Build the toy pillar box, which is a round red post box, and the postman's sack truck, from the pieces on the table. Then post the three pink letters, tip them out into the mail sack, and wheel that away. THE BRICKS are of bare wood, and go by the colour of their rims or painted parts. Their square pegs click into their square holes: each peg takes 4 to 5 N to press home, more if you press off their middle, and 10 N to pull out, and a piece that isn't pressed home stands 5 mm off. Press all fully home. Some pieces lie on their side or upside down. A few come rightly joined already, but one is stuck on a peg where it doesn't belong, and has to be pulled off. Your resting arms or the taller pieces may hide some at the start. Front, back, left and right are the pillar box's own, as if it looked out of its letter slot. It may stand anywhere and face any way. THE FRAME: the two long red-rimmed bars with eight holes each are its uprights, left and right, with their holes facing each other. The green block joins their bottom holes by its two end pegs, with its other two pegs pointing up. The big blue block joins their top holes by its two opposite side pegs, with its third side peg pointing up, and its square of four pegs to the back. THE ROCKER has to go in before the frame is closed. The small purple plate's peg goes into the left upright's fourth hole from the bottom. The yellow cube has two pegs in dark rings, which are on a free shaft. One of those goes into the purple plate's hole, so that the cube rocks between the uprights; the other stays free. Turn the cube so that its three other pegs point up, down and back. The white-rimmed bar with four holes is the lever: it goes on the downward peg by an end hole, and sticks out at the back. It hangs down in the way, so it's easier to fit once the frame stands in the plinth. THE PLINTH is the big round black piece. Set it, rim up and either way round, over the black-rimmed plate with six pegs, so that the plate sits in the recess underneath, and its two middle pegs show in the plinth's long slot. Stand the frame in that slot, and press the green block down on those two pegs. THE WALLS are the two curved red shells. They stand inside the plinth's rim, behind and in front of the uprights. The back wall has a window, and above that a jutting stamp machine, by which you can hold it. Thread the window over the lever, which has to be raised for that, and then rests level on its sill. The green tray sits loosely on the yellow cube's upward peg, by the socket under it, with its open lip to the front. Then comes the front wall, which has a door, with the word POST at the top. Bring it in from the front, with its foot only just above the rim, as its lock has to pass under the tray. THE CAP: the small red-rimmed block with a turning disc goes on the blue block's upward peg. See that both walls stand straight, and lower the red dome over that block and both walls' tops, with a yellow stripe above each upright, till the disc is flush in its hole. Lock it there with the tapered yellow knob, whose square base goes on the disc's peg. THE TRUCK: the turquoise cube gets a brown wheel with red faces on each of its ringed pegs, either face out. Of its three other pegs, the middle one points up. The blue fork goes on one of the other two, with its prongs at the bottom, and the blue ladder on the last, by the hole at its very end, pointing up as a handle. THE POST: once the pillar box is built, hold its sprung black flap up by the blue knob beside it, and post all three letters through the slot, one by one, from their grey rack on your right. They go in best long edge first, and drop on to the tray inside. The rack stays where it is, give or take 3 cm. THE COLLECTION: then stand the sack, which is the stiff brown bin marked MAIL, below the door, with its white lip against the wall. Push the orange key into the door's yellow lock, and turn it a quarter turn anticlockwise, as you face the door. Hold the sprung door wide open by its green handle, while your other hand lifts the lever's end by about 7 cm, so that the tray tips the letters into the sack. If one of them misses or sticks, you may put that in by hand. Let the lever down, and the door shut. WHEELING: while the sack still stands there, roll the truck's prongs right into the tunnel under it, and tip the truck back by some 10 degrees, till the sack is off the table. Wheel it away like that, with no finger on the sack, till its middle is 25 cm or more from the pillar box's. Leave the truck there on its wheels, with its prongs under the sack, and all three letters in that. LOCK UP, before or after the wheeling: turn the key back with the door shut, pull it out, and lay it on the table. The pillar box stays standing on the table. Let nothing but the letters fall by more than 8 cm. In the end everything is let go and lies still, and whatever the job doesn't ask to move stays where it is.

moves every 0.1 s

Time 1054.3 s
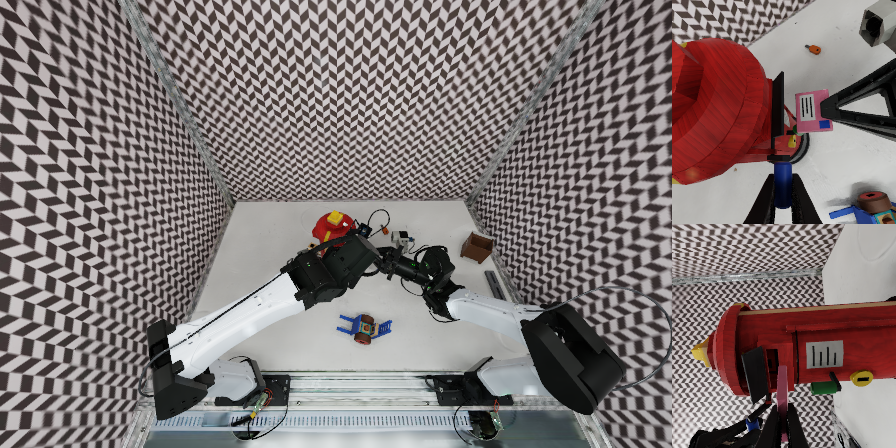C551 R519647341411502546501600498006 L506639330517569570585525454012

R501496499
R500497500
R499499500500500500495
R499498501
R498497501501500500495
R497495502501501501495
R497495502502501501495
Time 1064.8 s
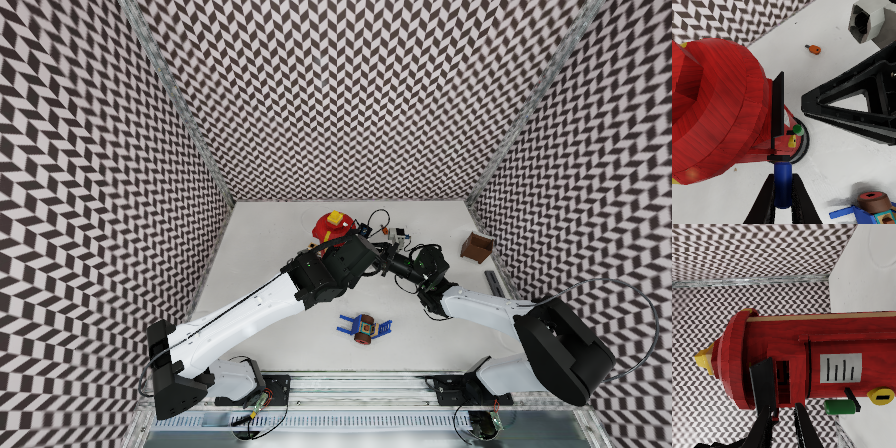C551 R516645343413499549499600501018 L506639330517569570585525454012

R504501497
R504501498
R504502498
R503502497
R503501497
R503502497
R503501497
R503502497
R503501497
R503502497
R503501497
R503502497
R503501497
R503501497
R503501497
R506502505500502497500
R510503512501505495500
R518505520502509490500
R523505525503511486500
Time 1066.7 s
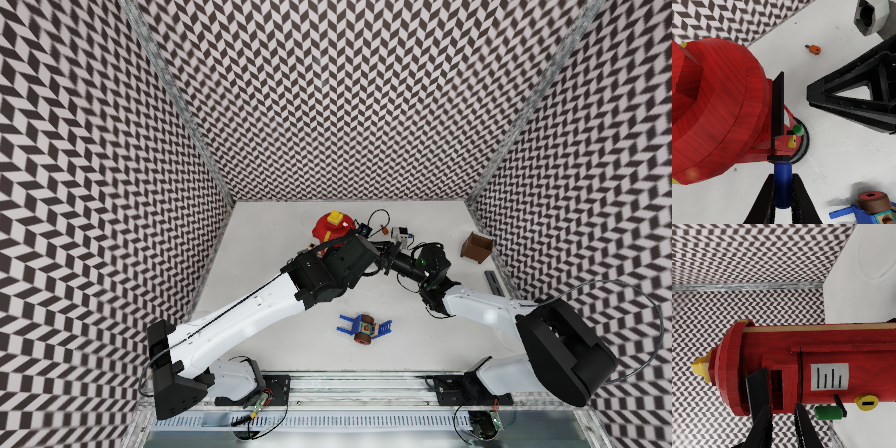C551 R519646347415503553504600502018 L506639330517569570585525454012

R536504532504515480500
R546506536504518475500
R556511534502519470500
R561517529500519467500
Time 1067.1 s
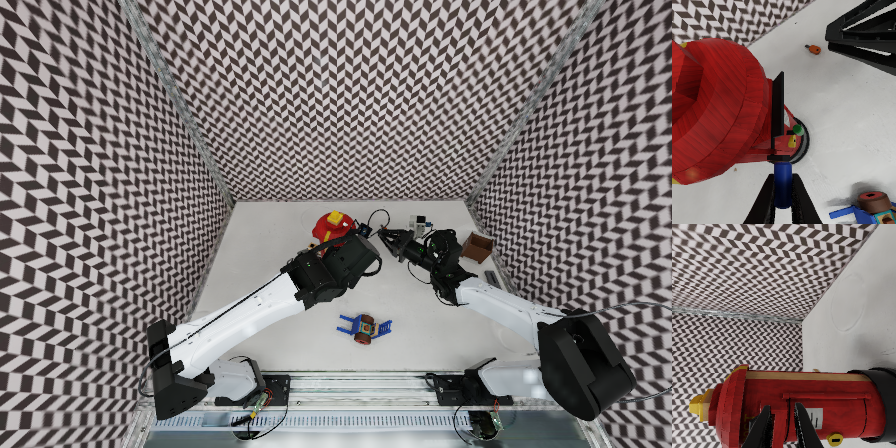C551 R534645357428515568526597505018 L506639330517569570585525454012

R565521520496517464505
R568523512494515463505
R571522502491513462505
R572521493490511461500
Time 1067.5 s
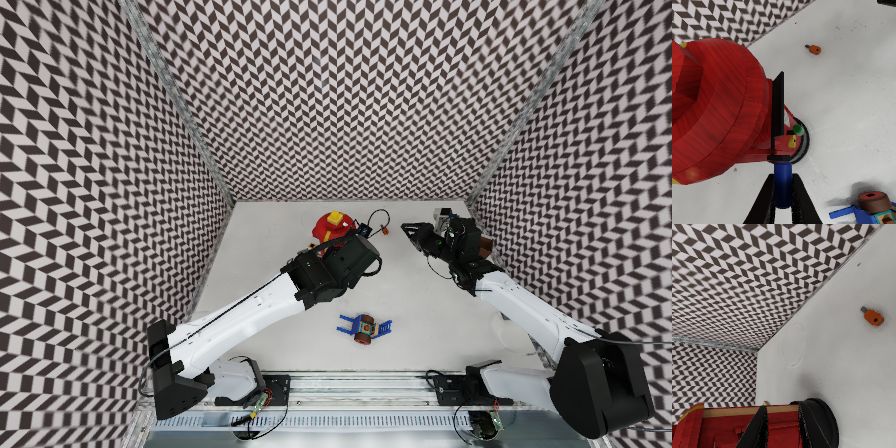C551 R555647363450537578556583497024 L506639330517569570585525454012

R572520482486508461500
R572519473484507461500
R573522467481504462505
R572527464478502463505
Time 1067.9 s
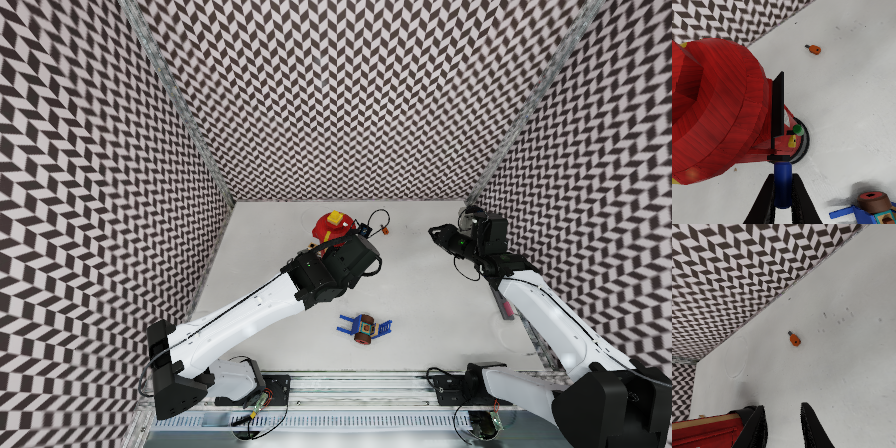C551 R575648359471556578578561485026 L506639330517569570585525454012

R573537469474499465505
R573544473472497468500
R573549474469494471500
R571551471467492474500
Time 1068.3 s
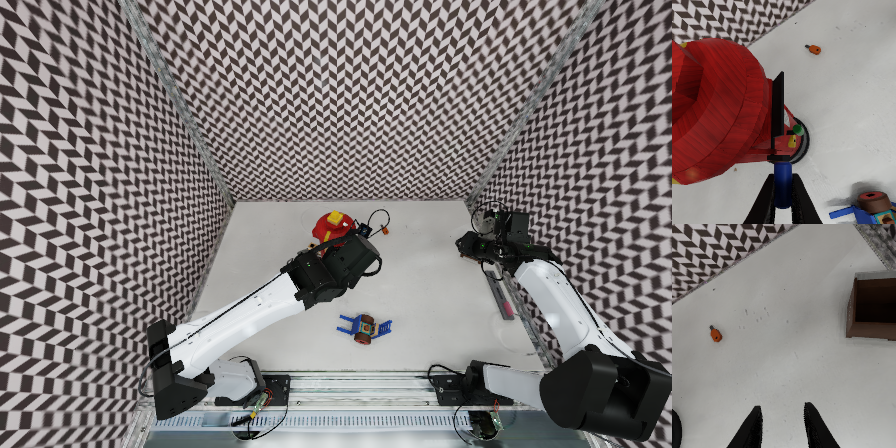C551 R600657354494577564592530473031 L506639330517569570585525454012

R567545464467489479500
R564540459467487482500
R559536454467485487500
R552534451467484492500
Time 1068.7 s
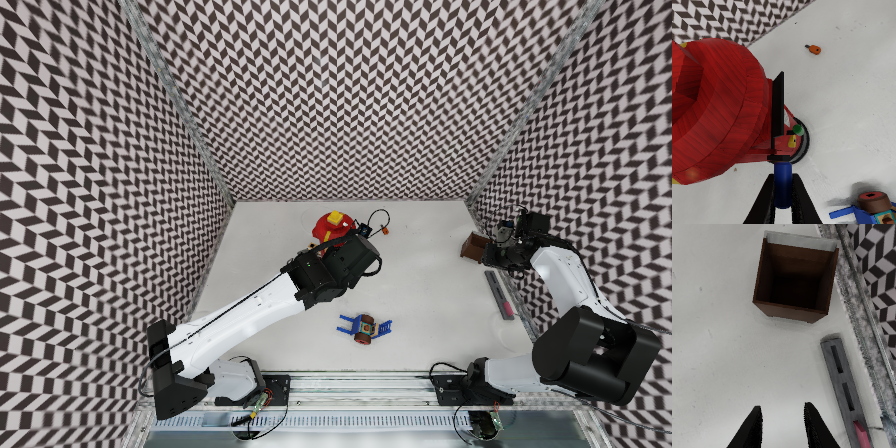C551 R623669345508592539596503474031 L506639330517569570585525454012

R541529450469484496500
R533525450472484500500
R524520453475485503500
R519517457478486505500
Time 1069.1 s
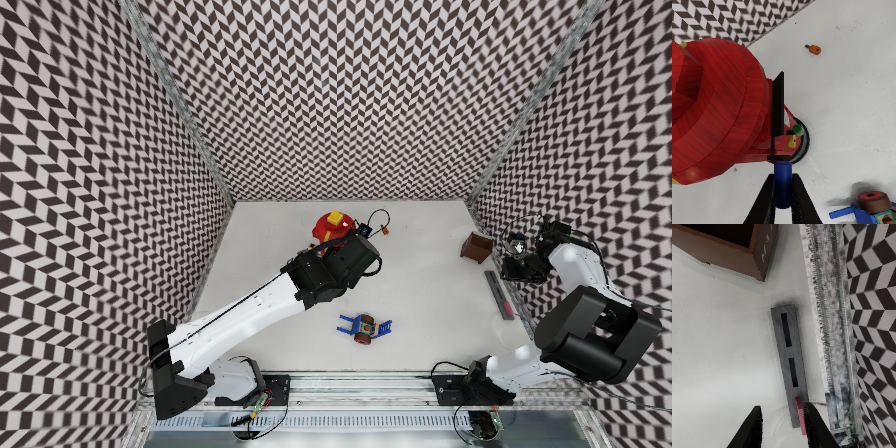C551 R639677333509598516599493487031 L506639330517569570585525454012

R512514459481489506500
R506512461483491506500
R499509464487493506500
R495508466489494506500
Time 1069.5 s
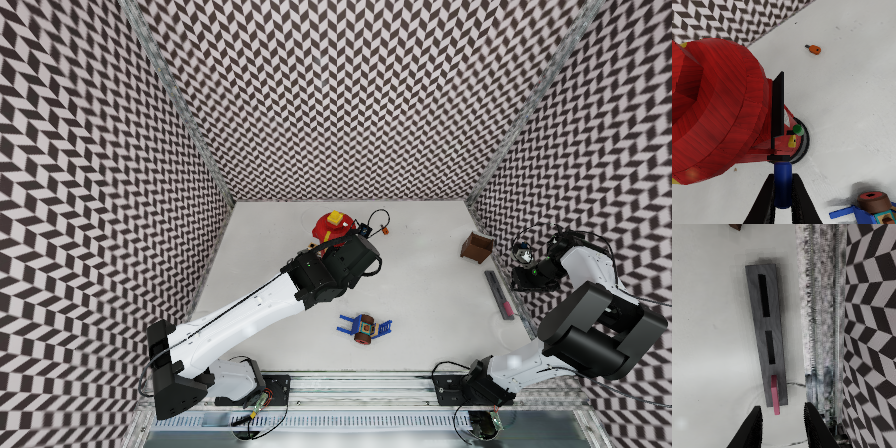C551 R644680325507600507600493495031 L506639330517569570585525454012

R491508468491496506500
R488507468491497506500
R488506474493499505500
R489506479495499504500
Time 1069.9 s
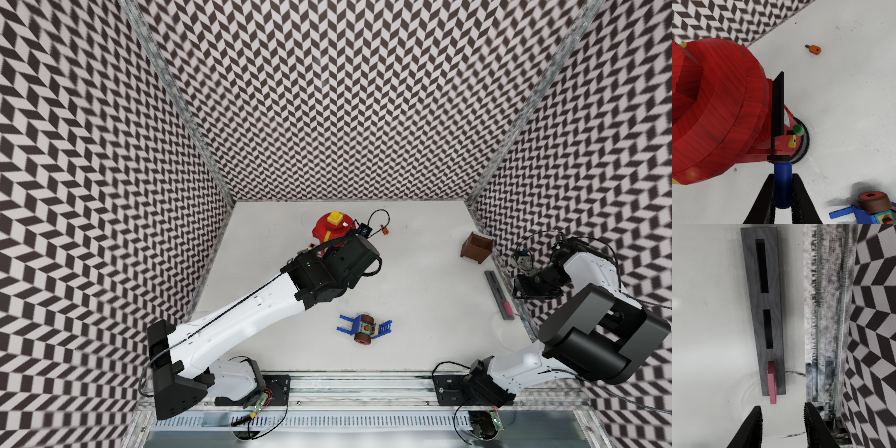C551 R644682320505600504600495498031 L506639330517569570585525454012

R490508483495500504500
R491509486495500503500
R493508489496500503500
R493508490496500503500
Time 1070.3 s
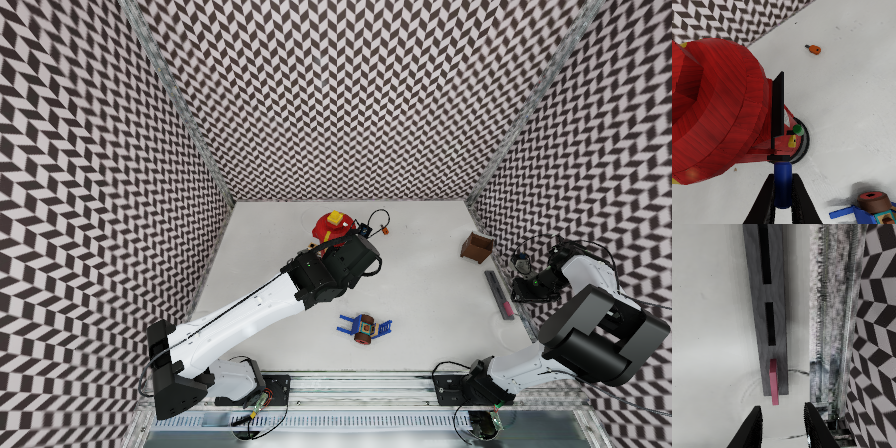C551 R643684318505600503600495498031 L506639330517569570585525454012

R493508490496500503500
R493508490496500504500
R492507489496501504500
R492505489495501504500
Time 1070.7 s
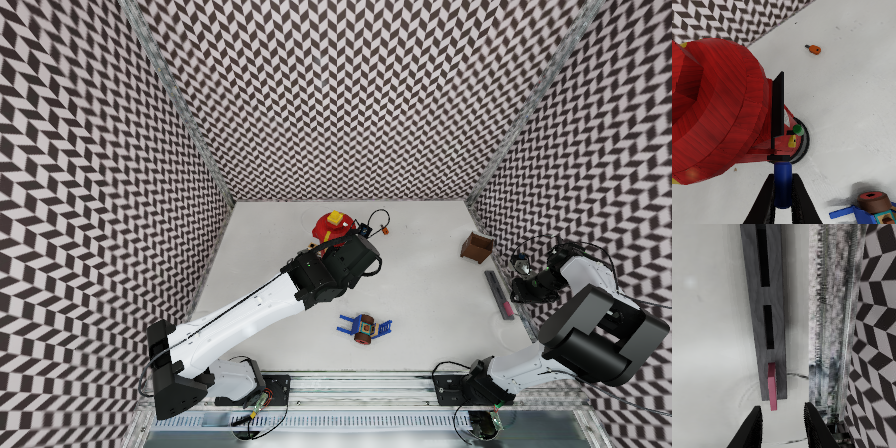C551 R643685318505600503600495498031 L506639330517569570585525454012

R492505488495501504500
R492504488495501504500
R492504489495501504500
R491504488495501504500
R491504488495501504500
R491504488495501504500
R491504488495501504500
R492504488495501504500
R492503489495501504500
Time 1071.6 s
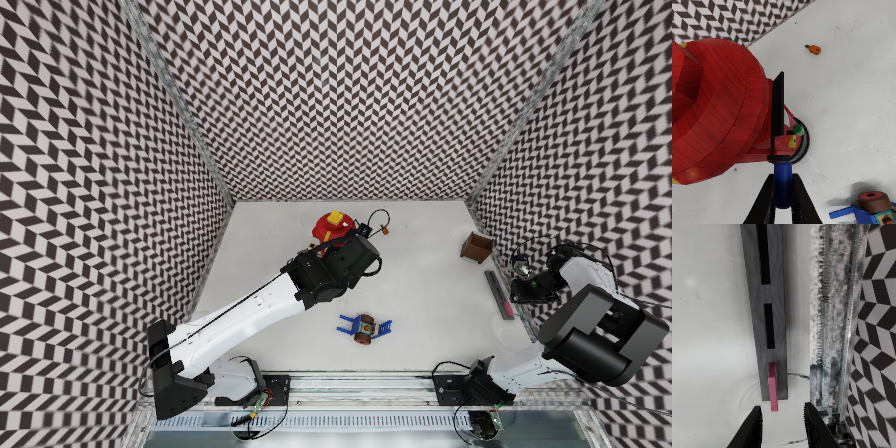C551 R643686318505600503600495498031 L506639330517569570585525454012

R492502490496501504500
R492502490496501504500
R492502490496501504500
R493502490496501504500
R493502490496501504500
R494502491496500503500
R494502492496500503500
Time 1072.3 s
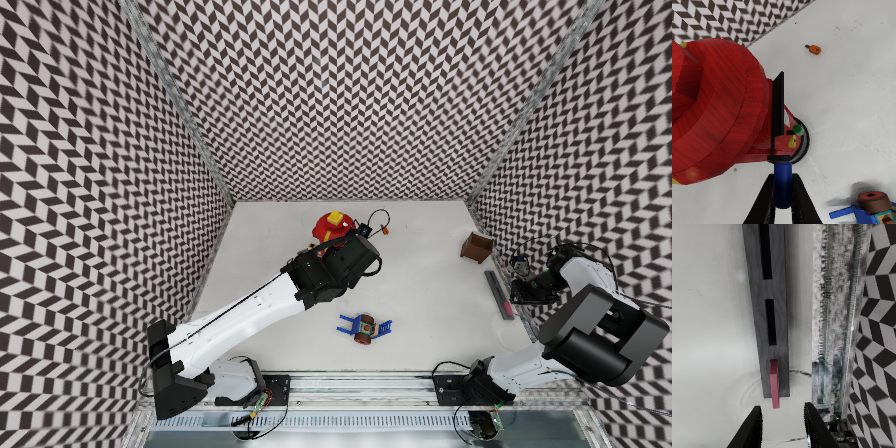C551 R643686317504600502600496498031 L506639330517569570585525454012

R494502493497500503500
R495502493497500503500
R495502494497500503500
R495502493497500502500
R495502493497500502500
R495502494497500502500
R495502494497500502500
R495501494497501503500
R497503496499501502500
R498505498500500501500
R497509496499500502500
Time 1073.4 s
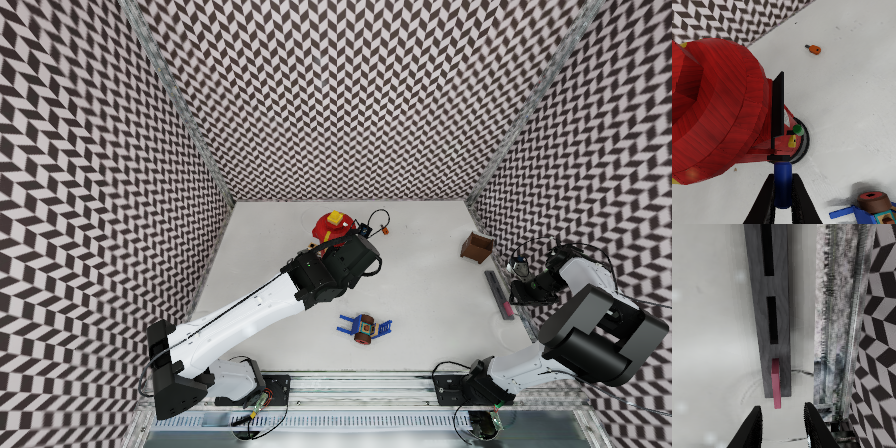C551 R642686317504600501600496498031 L506639330517569570585525454012

R496513493498501503500
R496514493498501503500
R496515494498500503500
R496513497
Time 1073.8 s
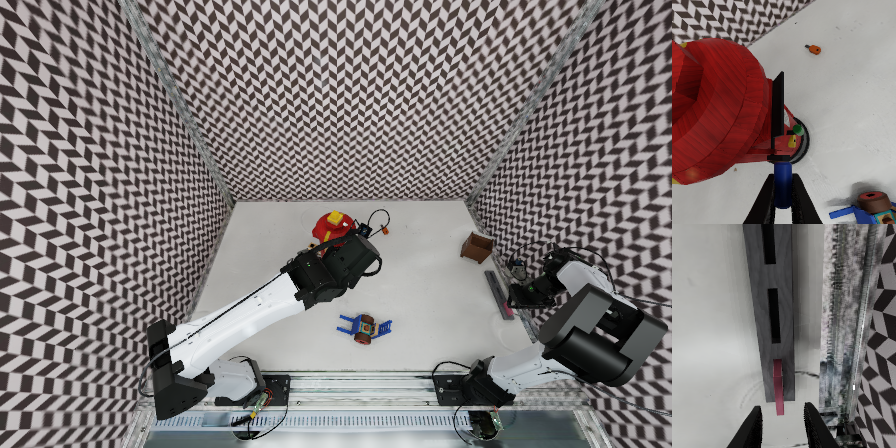C551 R642689315503600500600497498031 L506639330517569570585525454012

R497513498
R498513498
R497512498498500503500
R497512498498500503500
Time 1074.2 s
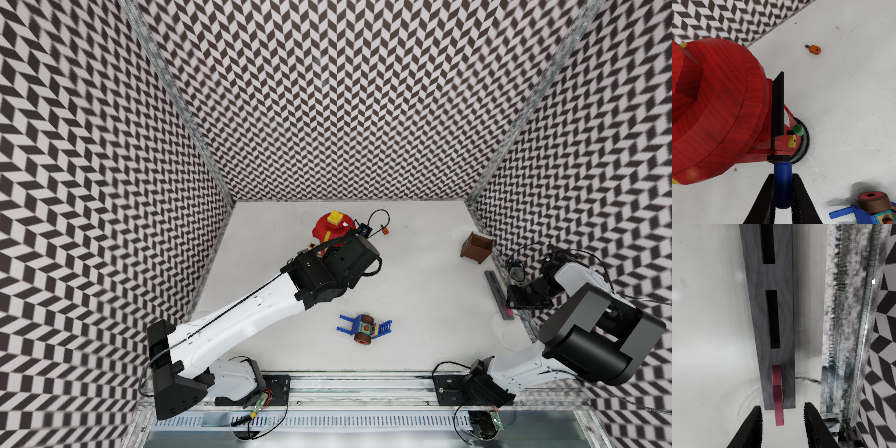C551 R642691315504600501600496498031 L506639330517569570585525454012

R497511498498500503500
R496511497498500503500
R496511497498500503500
R496510497498500503500
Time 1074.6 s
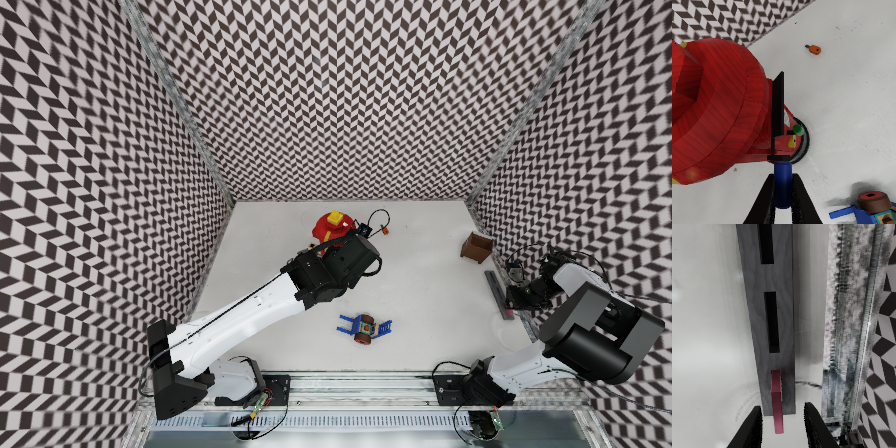C551 R642693315504600501600496498031 L506639330517569570585525454012

R496508497498500503500
R496507497498500503500
R496507497498500503500
R496507497498500503500
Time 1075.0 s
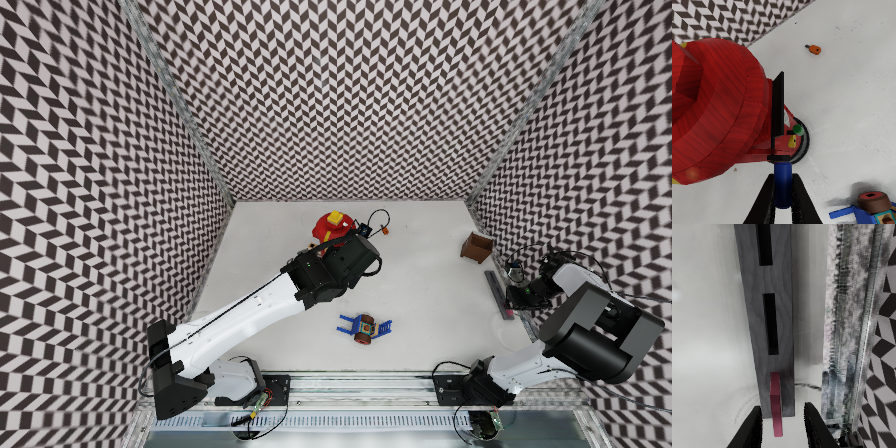C551 R642693316504600501600496498031 L506639330517569570585525454012

R496507497498500503500
R495507496498500503500
R495507496497500503500
R495506496497500503500
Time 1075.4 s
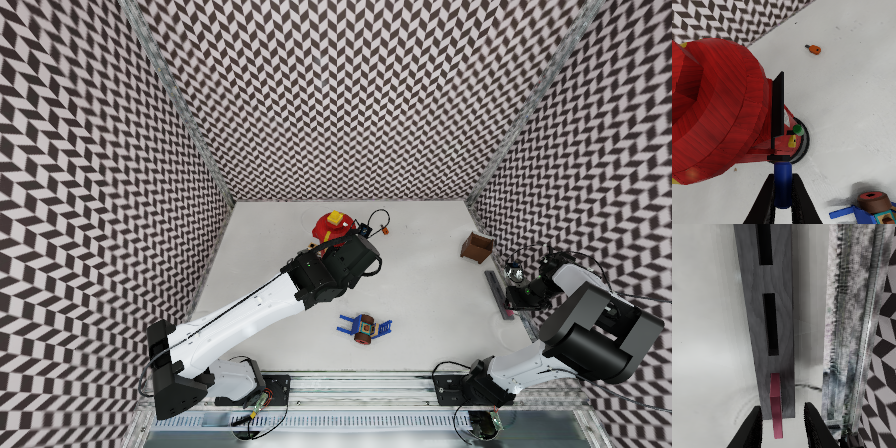C551 R642693315504600501600496498031 L506639330517569570585525454012

R496505497498500503500
R496506496498500503500
R496505496498500503500
R496506497498500503500
R496506497498500503500
R496505497498500503500
R496505497497500503500
R496505496497500503500
R496505496497500503500
R496505496498500503500
R496505496498500503500
R495505496497500503500
R495505496497500503500
R496505496498500503500
R496505496498500503500
R496505496497500503500
R497504498498500502500
R498502499499501502500
R498503498
R497504498498501503500
R496505498498501504500
R495506497498501504500
R495506497498501504500
R495505497498501504500
R495505497498501504500
R496505497498501504500
R496505497498501504500
R495505497498501504500
R495505498498501504500
R495505498498501504500
R495505498498501504500
R495505498498501504500
R495504498498501504500
R496503498498501504500
R497501499
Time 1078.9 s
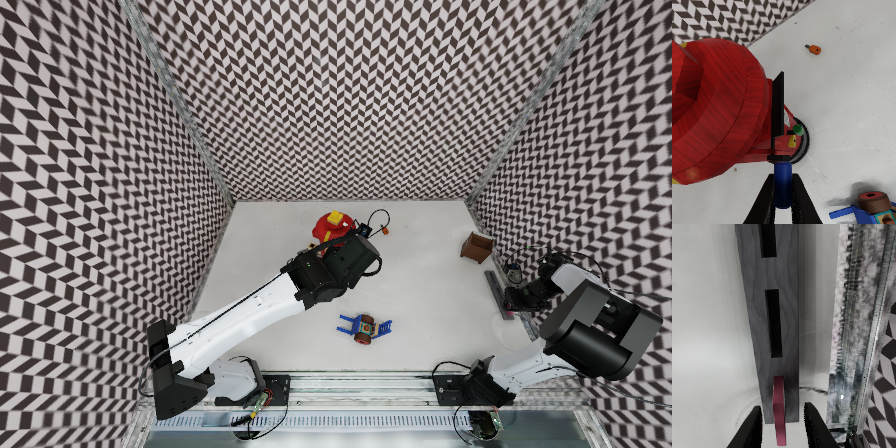C551 R641695315502600499600498498031 L506639330517569570585525454012

R498499500
hold
hold
hold
hold
